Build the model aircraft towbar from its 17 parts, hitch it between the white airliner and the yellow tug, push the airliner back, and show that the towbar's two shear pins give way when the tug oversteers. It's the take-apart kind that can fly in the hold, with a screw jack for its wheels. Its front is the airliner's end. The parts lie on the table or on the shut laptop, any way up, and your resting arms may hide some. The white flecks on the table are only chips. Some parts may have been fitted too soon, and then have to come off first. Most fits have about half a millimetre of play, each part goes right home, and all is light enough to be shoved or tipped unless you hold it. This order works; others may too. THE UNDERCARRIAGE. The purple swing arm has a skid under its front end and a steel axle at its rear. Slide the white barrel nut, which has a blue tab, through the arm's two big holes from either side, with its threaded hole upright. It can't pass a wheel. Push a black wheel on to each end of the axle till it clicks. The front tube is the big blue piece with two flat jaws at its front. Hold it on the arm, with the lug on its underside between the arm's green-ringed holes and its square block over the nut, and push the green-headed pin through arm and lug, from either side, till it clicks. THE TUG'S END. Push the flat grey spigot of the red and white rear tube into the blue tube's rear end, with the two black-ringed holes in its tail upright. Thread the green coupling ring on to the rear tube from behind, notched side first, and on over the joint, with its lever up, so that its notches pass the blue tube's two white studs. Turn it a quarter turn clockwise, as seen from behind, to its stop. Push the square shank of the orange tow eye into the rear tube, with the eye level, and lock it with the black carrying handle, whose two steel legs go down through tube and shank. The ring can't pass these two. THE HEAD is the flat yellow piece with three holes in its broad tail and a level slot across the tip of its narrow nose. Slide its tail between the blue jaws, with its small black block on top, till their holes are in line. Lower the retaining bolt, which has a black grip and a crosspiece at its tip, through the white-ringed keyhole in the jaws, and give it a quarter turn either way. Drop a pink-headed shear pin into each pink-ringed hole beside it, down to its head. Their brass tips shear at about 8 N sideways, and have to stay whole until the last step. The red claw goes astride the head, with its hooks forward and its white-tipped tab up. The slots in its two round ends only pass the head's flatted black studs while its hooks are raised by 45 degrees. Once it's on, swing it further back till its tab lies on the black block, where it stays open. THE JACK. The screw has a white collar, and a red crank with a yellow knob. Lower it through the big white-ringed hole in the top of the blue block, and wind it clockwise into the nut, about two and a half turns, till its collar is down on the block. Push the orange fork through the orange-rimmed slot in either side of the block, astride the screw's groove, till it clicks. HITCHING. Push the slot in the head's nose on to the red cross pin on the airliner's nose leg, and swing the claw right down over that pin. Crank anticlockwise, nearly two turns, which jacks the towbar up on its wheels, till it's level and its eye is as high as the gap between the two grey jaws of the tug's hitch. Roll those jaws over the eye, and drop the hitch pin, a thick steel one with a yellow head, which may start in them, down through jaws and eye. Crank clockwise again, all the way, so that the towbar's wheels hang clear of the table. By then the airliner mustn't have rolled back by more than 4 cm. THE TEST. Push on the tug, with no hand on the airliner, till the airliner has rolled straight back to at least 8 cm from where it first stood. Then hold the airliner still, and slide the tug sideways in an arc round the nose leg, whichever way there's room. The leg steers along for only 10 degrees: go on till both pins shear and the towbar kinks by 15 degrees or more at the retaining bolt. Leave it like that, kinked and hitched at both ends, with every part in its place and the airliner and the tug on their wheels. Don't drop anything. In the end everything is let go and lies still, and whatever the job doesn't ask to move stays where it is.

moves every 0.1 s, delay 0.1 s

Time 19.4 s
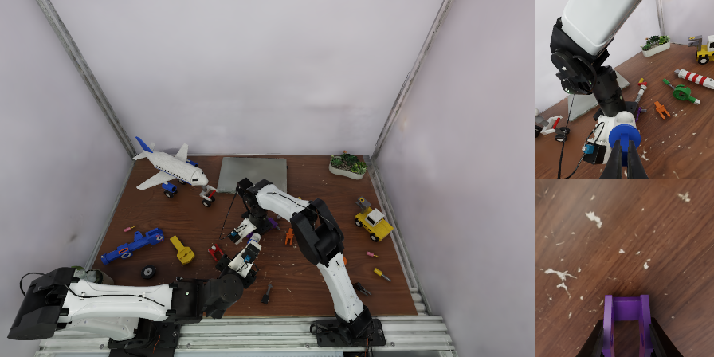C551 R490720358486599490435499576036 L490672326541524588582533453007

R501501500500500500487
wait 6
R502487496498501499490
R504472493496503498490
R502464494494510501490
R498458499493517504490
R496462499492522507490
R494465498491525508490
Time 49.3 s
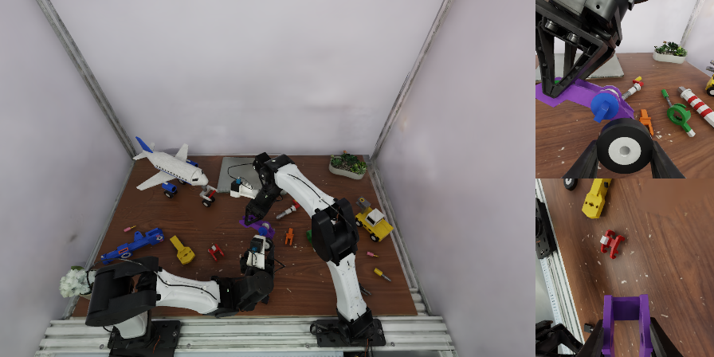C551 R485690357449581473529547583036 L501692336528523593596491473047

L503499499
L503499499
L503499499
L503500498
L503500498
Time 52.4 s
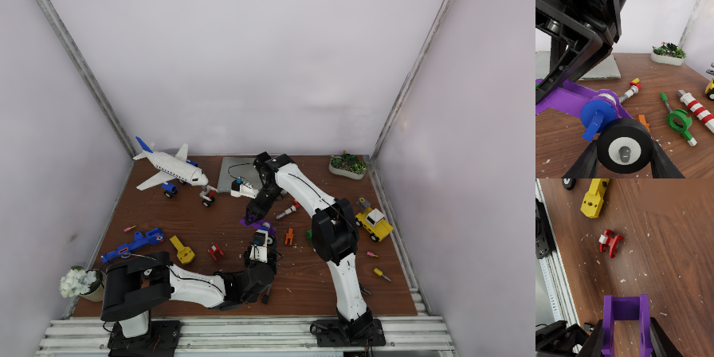C551 R486690357449582473530546583036 L503694341530523593595487472047

L500503502
L500503501
L500503500
L500502500
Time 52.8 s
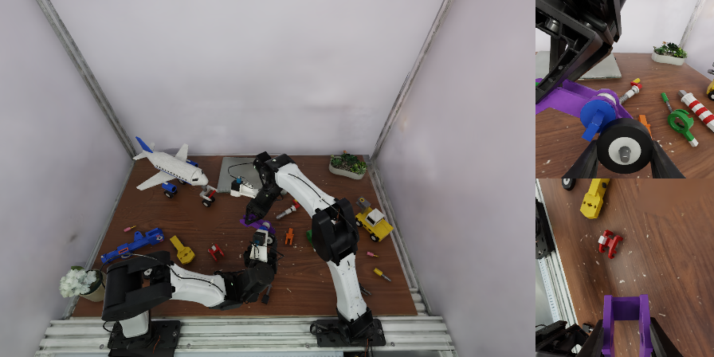C551 R486690357449582474530546584036 L503695342530523593595487472047

hold
hold
hold
hold
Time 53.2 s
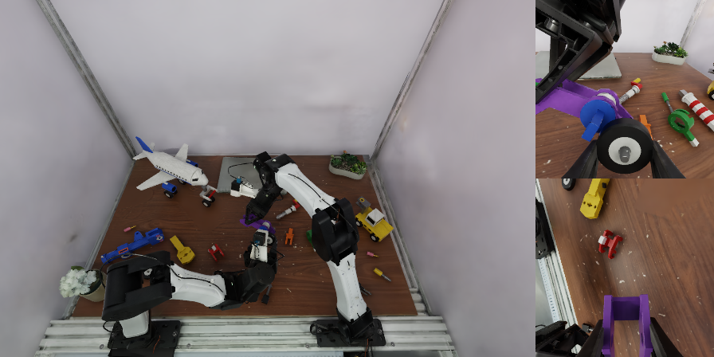C551 R486690357449582474530545584036 L503695342530523593595488472047

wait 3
L499501500500500501518
L499501500500500501518
L500500500501500501513
R503502505 L501495499
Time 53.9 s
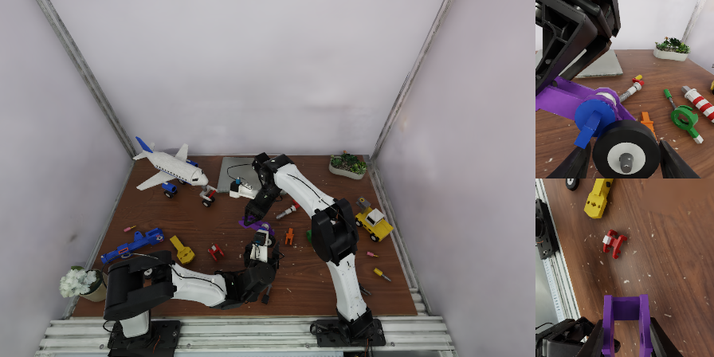C551 R485690355449581471530548583036 L503697342529525592596490472064

R504502507 L501493499
R504502507 L501493499501500497500
R503502506 L494496486500499500500
R502502506 L486499473498499504500
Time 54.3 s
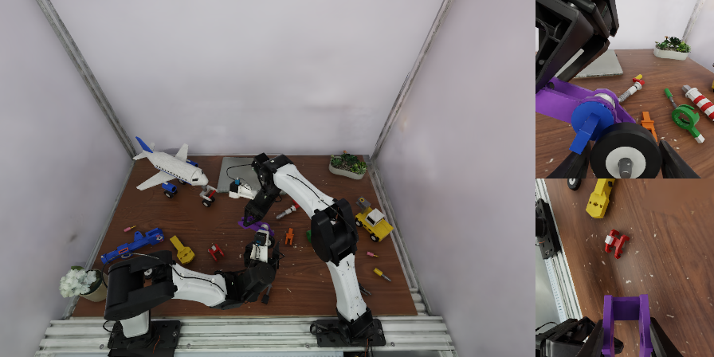C551 R484690355449581471530548582036 L503697342529525592596491472064

R502502505 L484500473498498505500
R502502504 L470498486493496505500
R502502503 L457499502489493506500
R502502502 L453501507487492507500
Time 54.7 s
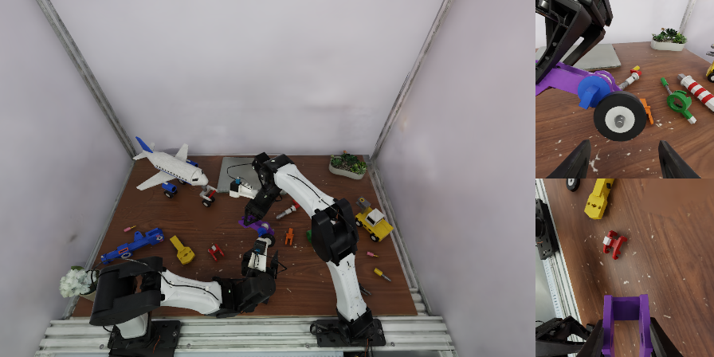C551 R485690356448581472529547583036 L500696335529530591596494471064

L451504507485492508500
L450511503483493510500
L449513502483493511500
R500501500 L447511500483493510500
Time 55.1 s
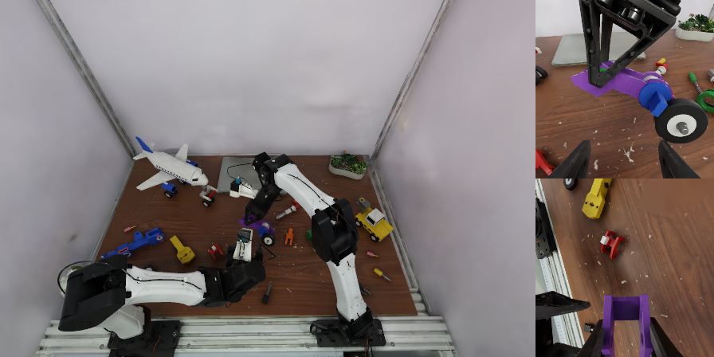C551 R485690357449582473529546584036 L486695339519542589598497480064

R500501501501499500490 L447511498483493509500
R499501502 L446511497483492509500
R498502500505496500490 L449511496484493508500
R496503498508493500490 L453512495485493508500
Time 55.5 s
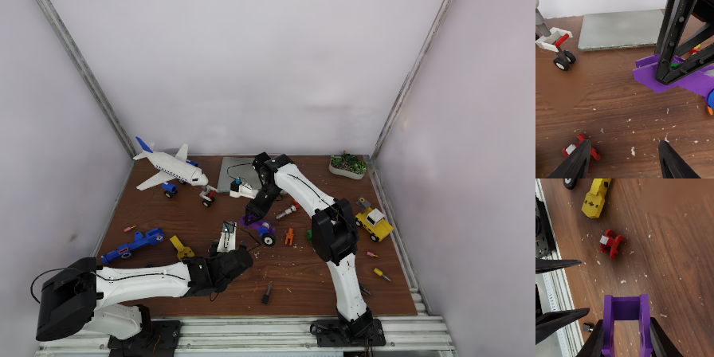C551 R485690357449582474529545585036 L470696341508557582599503489064

R494503495510491500490 L457511494487494507500
R494503492511489499490 L459511494487494506500
R491499488513487500490 L455511494486493506500
R491494487515486500490 L450512493485493506500
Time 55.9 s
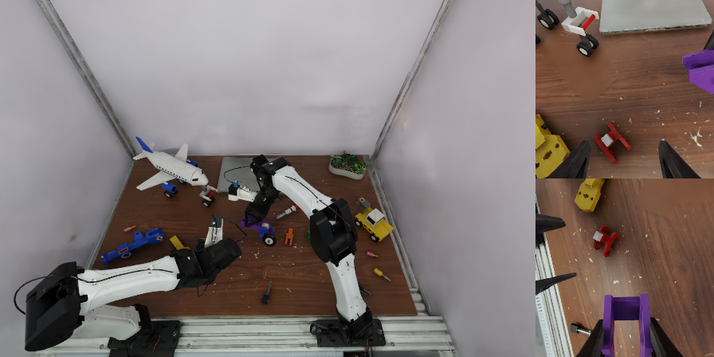C551 R484694357452584475523539589036 L460698341500565576600506495064

R492491487516487501490 L451512492485494506500
R492488488517486502490 L451514490484495506500
R492488488517486502490 L451515488484496506500
R492489489517486501490 L454516487484496506500
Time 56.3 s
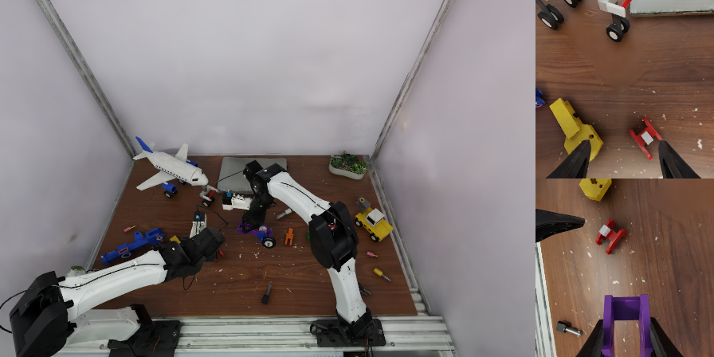C551 R482695353456587479511528595036 L446699342491574567600509503064

R492490488517486501490 L455517485483497504506
R492490488517486501490 L456517485483498503506
R493490489516486502490 L457517484483498502500
R493490490517486502490 L459517480483499500500
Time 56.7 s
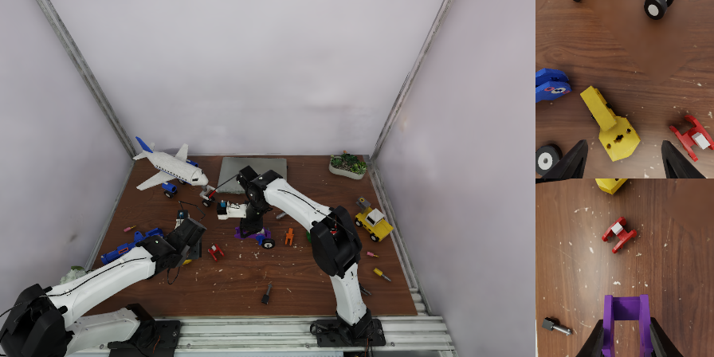C551 R480696348460590484497516599036 L431703341484582555599512510069

R493490490517486502490 L461517476483500498500
R493490490517486502490 L463517474484500497500
R493489490517486502490 L466517470484501495500
R493489491518486502490 L469517467484501493500
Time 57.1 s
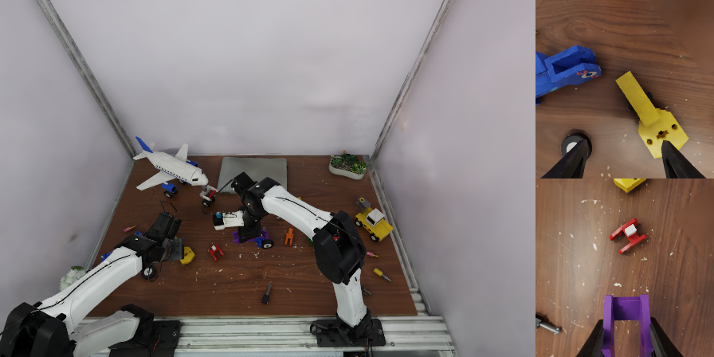C551 R479696345462592490483504598036 L417707337483589542598512515069

R493488491518487502490 L472516466485501491500
R493488491518487502490 L473514464488498490500
R493488491518486502490 L474513464491495489500
R493488492517487502490 L476512464493494489500
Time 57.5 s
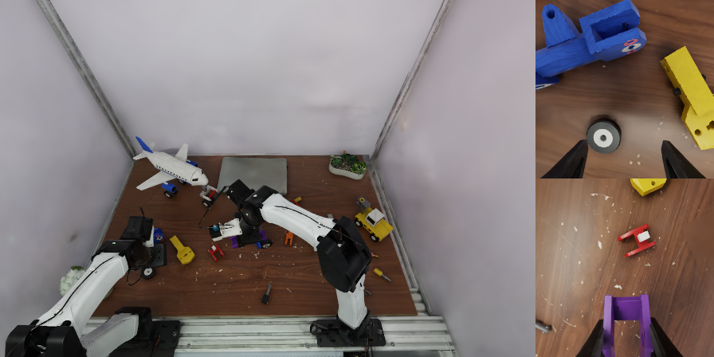C551 R477697340463593497468490594036 L403711328487595529597506524069

R493488491519485502490 L489509474495498491500
R492488489521483502490 L502506484496502494500
R492488487523482502490 L509504490497505496500
R492486487524481503490 L508504492497503497500
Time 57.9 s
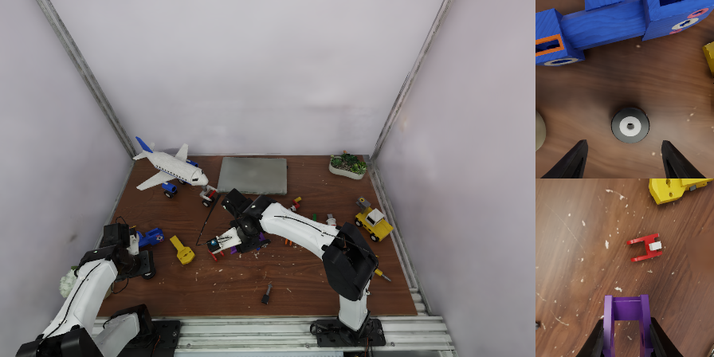C551 R476697336464593503455480587036 L398713324491596527596501529069

R492485488525481503490 L507504492497502497500
R492485490526481503490 L506503492498502497500
R492485490526482504490 L506503493498501498500
R492485492525483504490 L504502495
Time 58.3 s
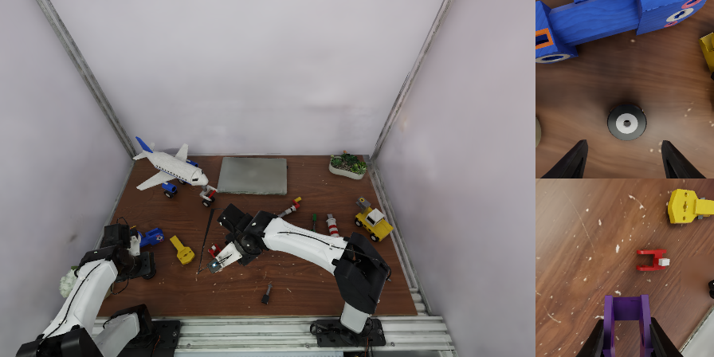C551 R476697330463592513438465570036 L399713323493596526596500527069

R493484496520488504490 L502500498
R493484499516491504490 L500500499
R495486499513493504490
R497488496511494504490
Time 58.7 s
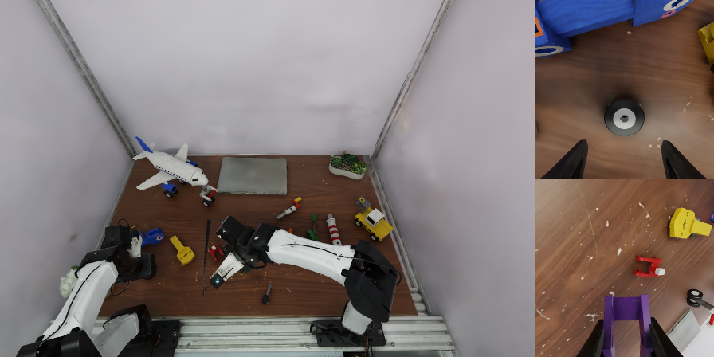C551 R475696327461590521429456555036 L400713322494597524597500526069

R498488494510494503490
R497487494510494504490
R496487495510495504490
R497488498508496504490
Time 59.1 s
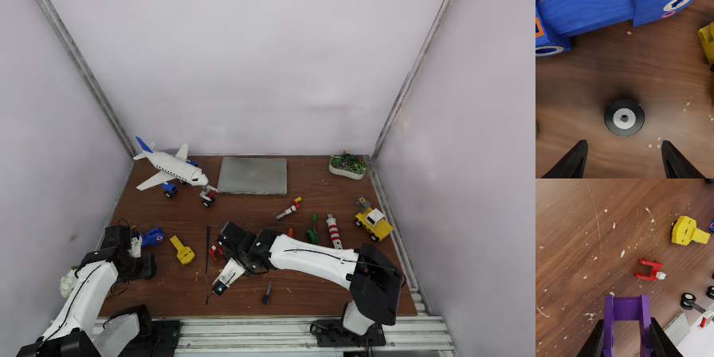C551 R475697324460589523425454547036 L400713322494597525597500526069

R496488500507498504490
R496488502506499505490
R496488502505500505490
R496488501505500505490
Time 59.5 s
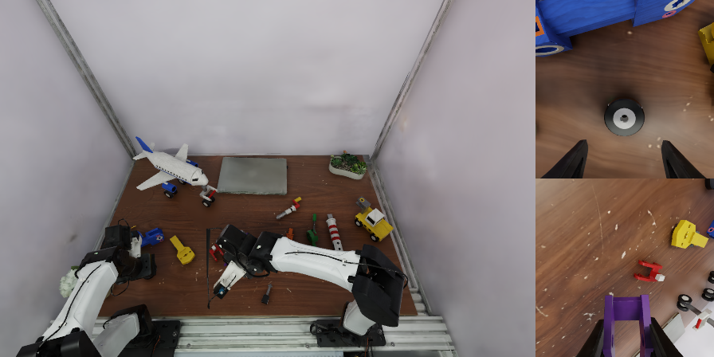C551 R475697324460588524424453545036 L400713322494597525596499526069

R496487501505500505490
R497489501504500504490
R497493501502500503490
R499498501
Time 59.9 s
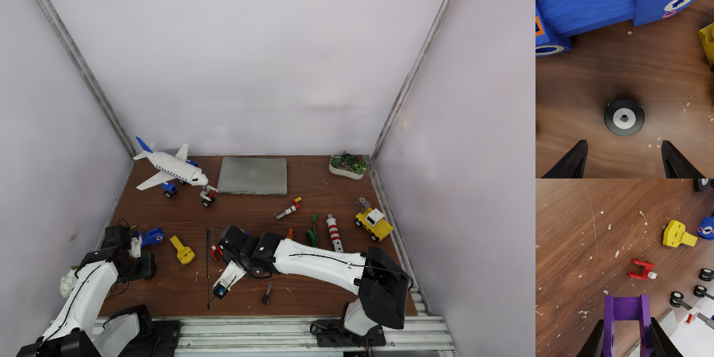C551 R475694324457586527426449543036 L400713322494597525596499526069

hold
hold
hold
hold
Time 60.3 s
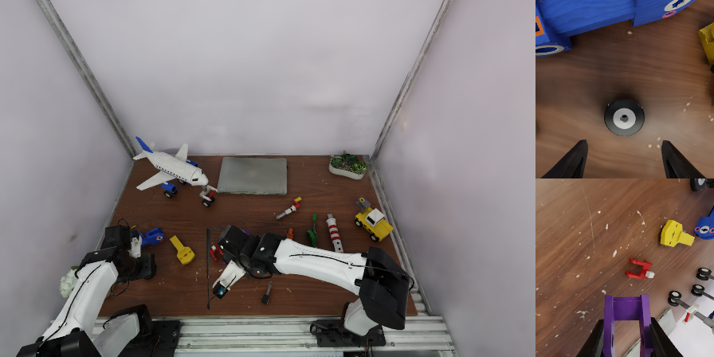C551 R474694324456585528426448543036 L400713322494597525596499526069

hold
L498507507502499500500
L497512512503497501500
L497513513503497501500
L497513512502497501500
L497511510502497501500
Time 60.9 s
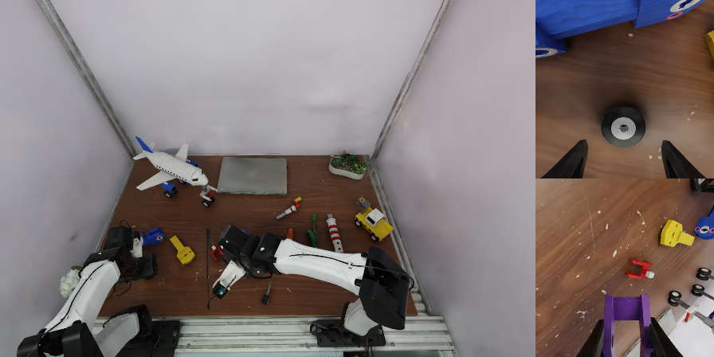C551 R474694324456585528426448543036 L400717323494596526596499528069

L497512508
L497510506500498501500
L498509503499499501500
L498509501498500501500
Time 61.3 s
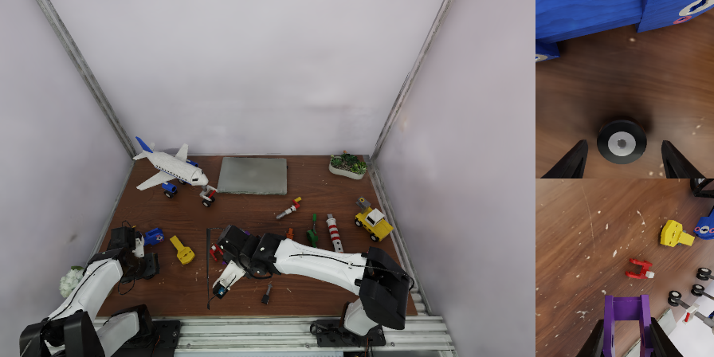C551 R474694324456585528426448543036 L399720325494596526595498530069

L499510498
L499509498497500500500
L498506499
L498503500
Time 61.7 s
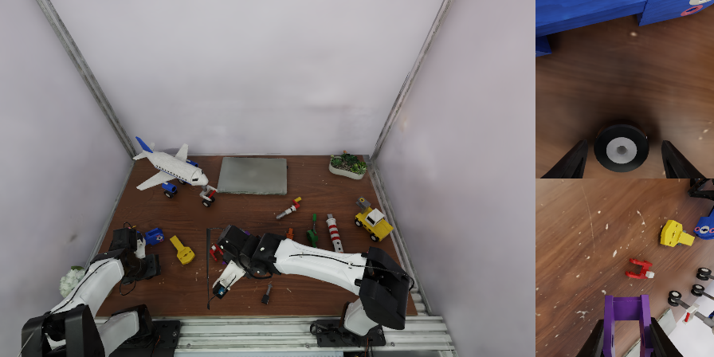C551 R474694324456585528426448543036 L400723325494597524595498530069

L499502501
hold
hold
hold
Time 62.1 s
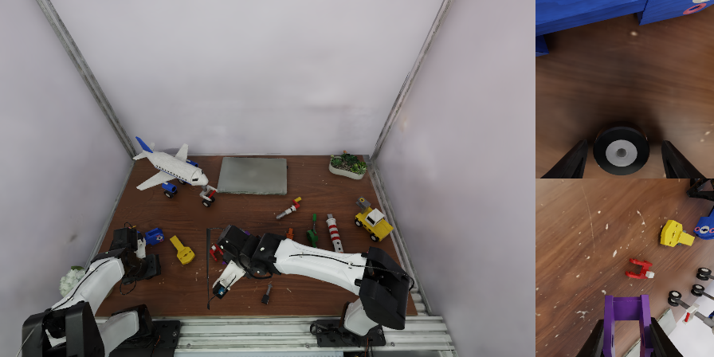C551 R474694324456585528426448543036 L400723325494597524595498530069

L499500500499500501465
L499500500500500501465
L499499500500500501481
L499499500500500501488
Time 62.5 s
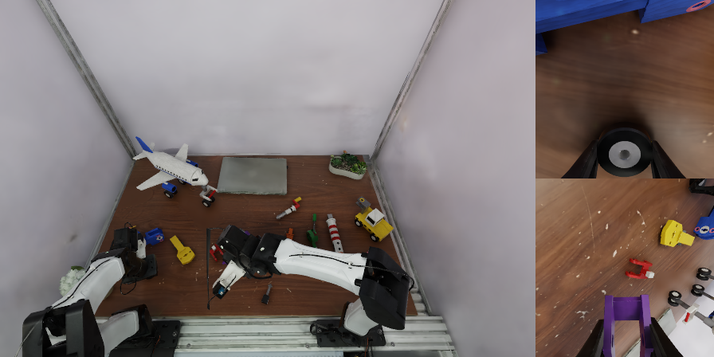C551 R474694324456585528426448543036 L400724325494597523595499530047

L499499500500500501488
L499499500500500501488
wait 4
L503487496498500498490
L506474491495499496490
L520462505497500488490
L533457518499500482490
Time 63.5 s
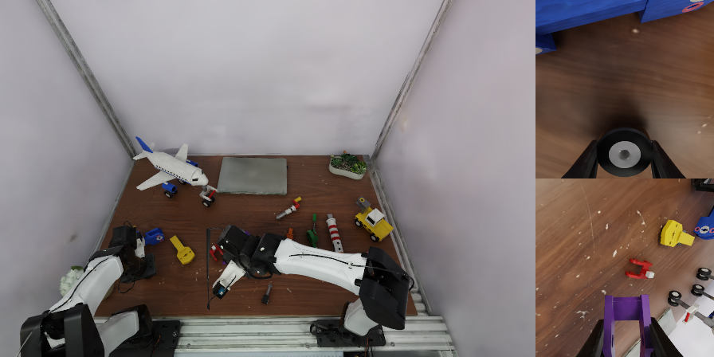C551 R474694324456585528426448543036 L400717325494597522595499530047

L543466522498501477490
L547476519495501476490
L546482515494501476490
L547482515493500476490
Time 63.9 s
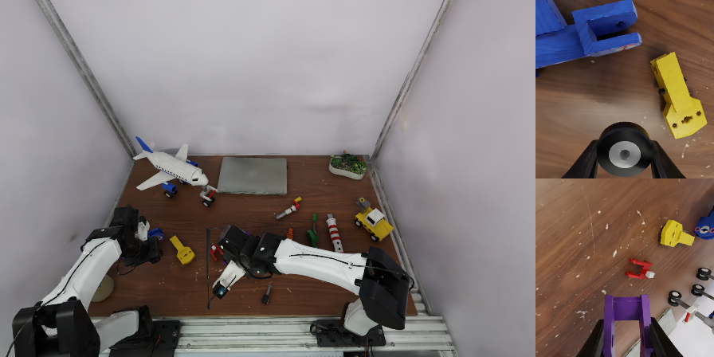C551 R474694324456585528426448543036 L409708333508597522595485528047

L547479516493500476490
L546479515493500477490
L547479513492500477490
L548479511491500477490
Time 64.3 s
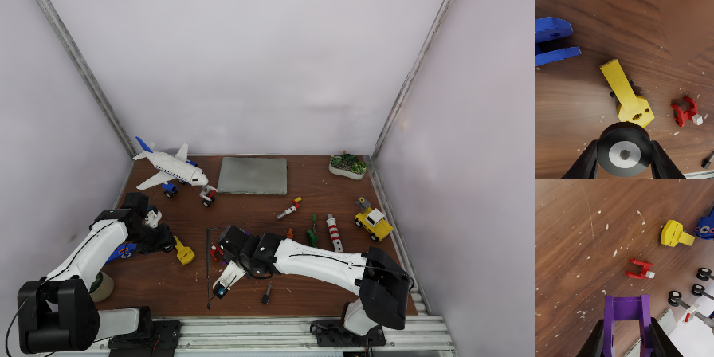C551 R474694324456586528426448543036 L420702340525595518592470527047

L547479509490500478490
L548479508489500478490
L549478507488500478490
L547479506487500478490
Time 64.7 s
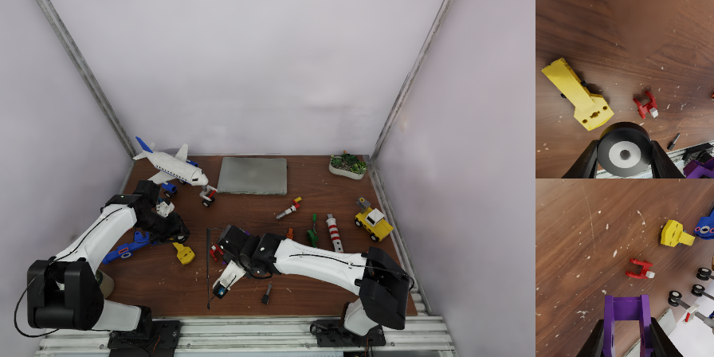C551 R475694324456586528426448543036 L432696345540591511586458528047

L548478505486500479490
L549478503484500479490
L547478502485500480490
L547478500483500480490
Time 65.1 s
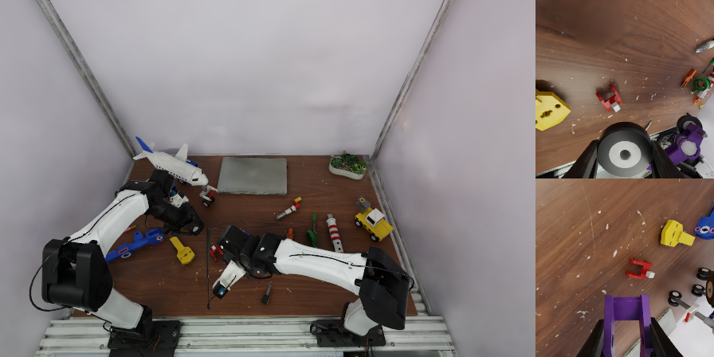C551 R475694324456586528426448543036 L445691350554584502580449531047

L547477498482500480490
L545478498483501481490
L544480498483501482490
L541482498484500484490
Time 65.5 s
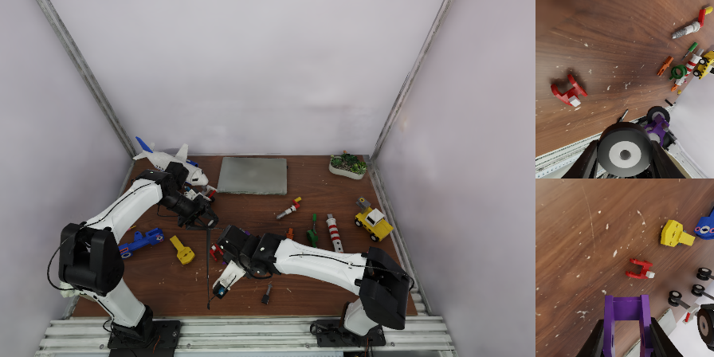C551 R475694324456586528426448543036 L459686352565575491573442536047

L538483498485500486490
L533485497487500487490
L527490495489500489490
L521495492491500491490
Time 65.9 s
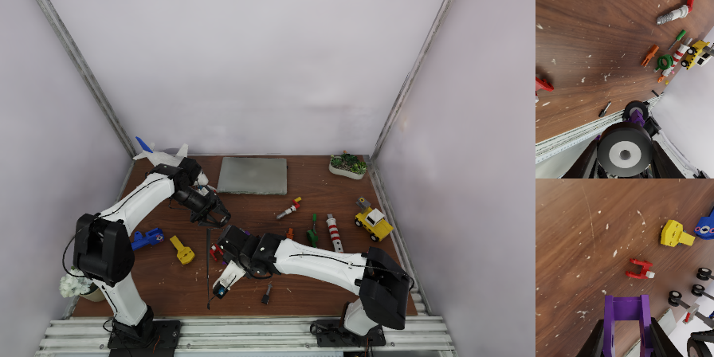C551 R475694324456586528426448543036 L468683353570570485569439539047

L518497492492500493490
L516499492493500493490
L515501492493500494490
L514502492493500494490
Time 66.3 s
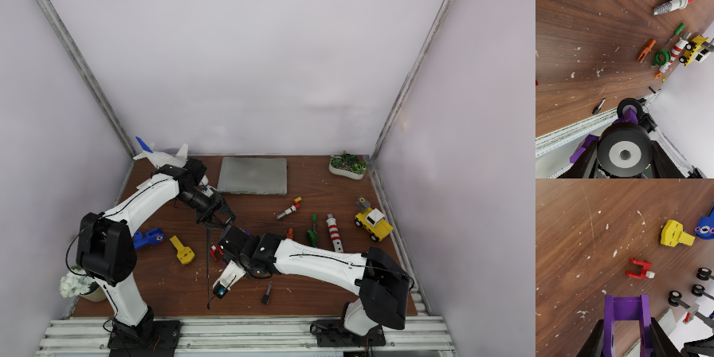C551 R475694324456586528426448543036 L471683351571568483568439541047

L514502492494501494490
L512502493494501494490
L510501493494500494490
L508500494494500494490
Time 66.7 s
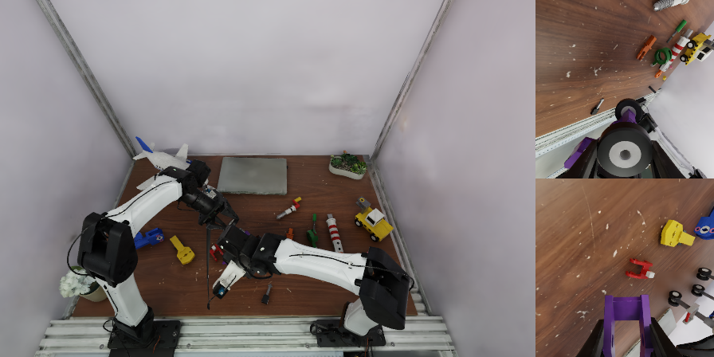C551 R475694324456586528426448543036 L474684350571568482568439540047

L507500494494500495490
L506498495495500494490
L506498495495500494490
L506498495495500495490
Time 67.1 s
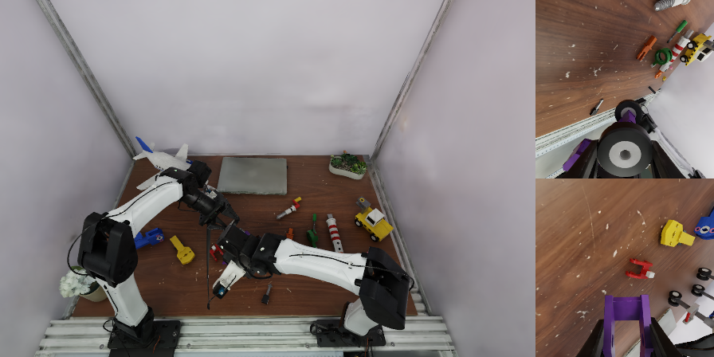C551 R475694324456586528426448543036 L474685350571568482568439541047

L505498495495501495490
L504498497496501496490
L503500497497501498490
L501500498
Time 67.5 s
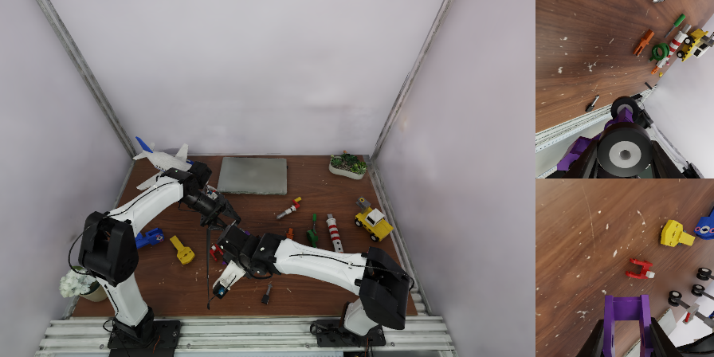C551 R475694324456586528426448543036 L476684349574564479565438543047

hold
hold
hold
hold
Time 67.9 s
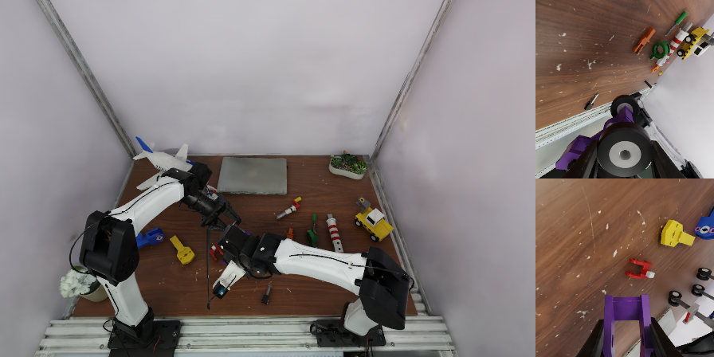C551 R475694324456586528426448543036 L476684349574563478565438544047

hold
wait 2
L502501501
L504503500501500499490
L504503500
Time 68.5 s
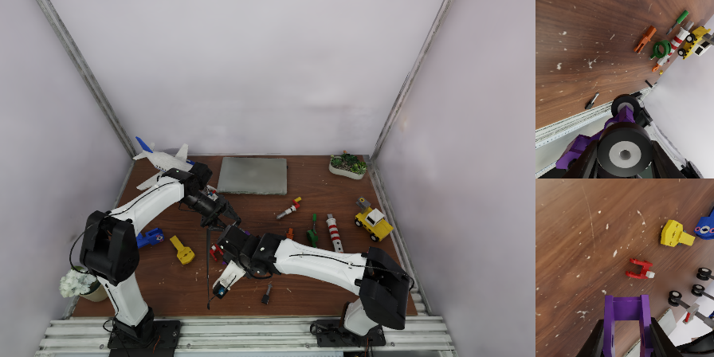C551 R475694324456586528426448543036 L476684348574563477566439544047

L504504499
L504506498
L503506498
L502504499
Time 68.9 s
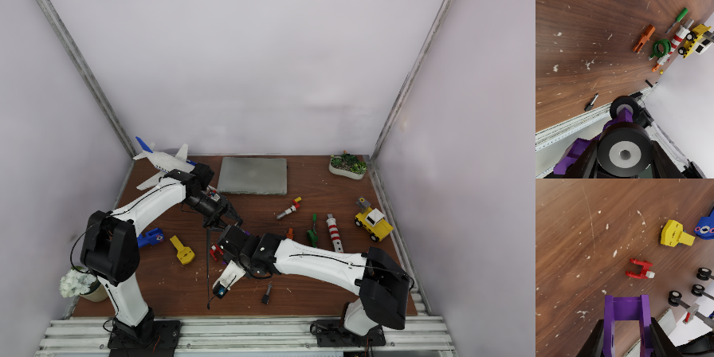C551 R475694324456586528426448543036 L477685348574563477566438542047

L501502500
hold
L500502499
L500502499
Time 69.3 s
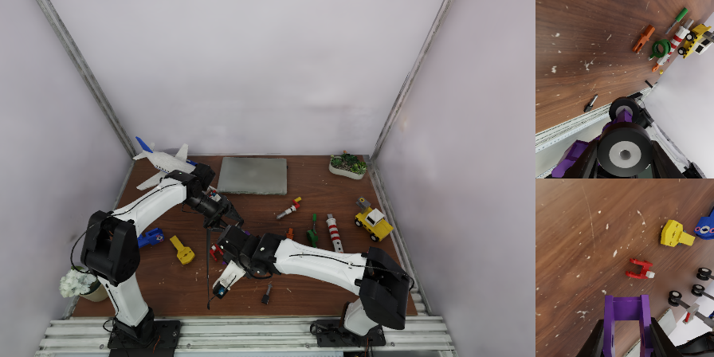C551 R475694324456586528426448543036 L478685348574563478566437542047

hold
hold
L500498500
L500498499
